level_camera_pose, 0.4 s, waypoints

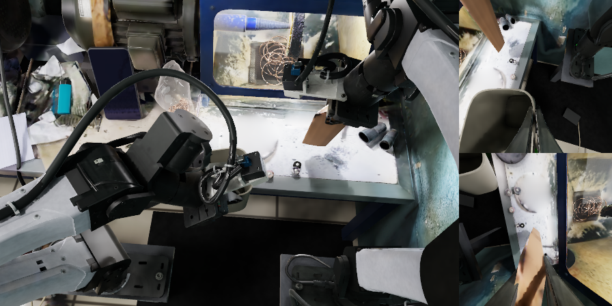R 173 506 336, -20 96 20, 17 -17 97, 22. L 8 558 205, 66 74 12, 16 2 -99, 4. Camera 680, 0 89 46, 100 0 0
R543627334480596520517483597022 L502640301566574512516502401004

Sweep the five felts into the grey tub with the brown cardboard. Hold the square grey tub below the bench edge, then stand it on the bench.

R534628334486596526521478595000 L516643294569572500500499400000
